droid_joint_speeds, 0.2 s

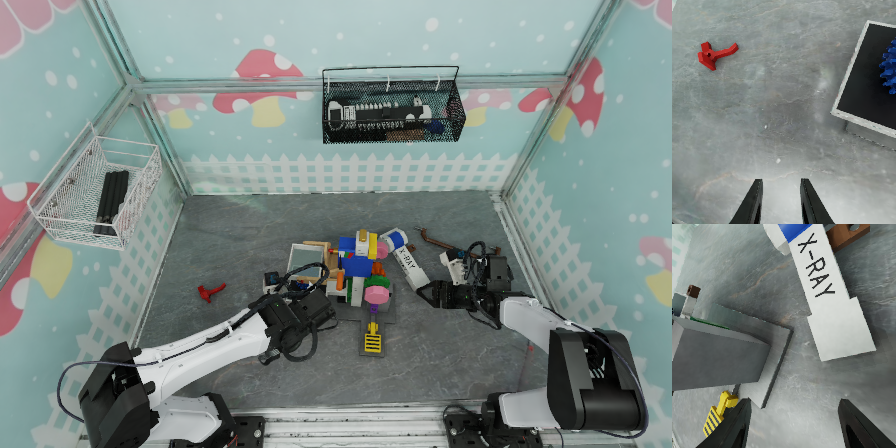R joints -1 81 35 -8 -39 5, 311 -205 81, 46 61 -64, 27 -79 -55, 64. L joints -53 75 53 -64 -37 -64, 211 193 131, 51 32 -80, 29 -94 -19, 30. Camera -121 48 892, 63 -1 -77, -1 -100 0

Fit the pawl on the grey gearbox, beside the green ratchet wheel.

[-0.01, 0.01, -0.16, 0.36, 0.08, -0.12, 0.33, 0.61, -0.19, -0.13, 0.13, 0.26, 0.43, 0.68]
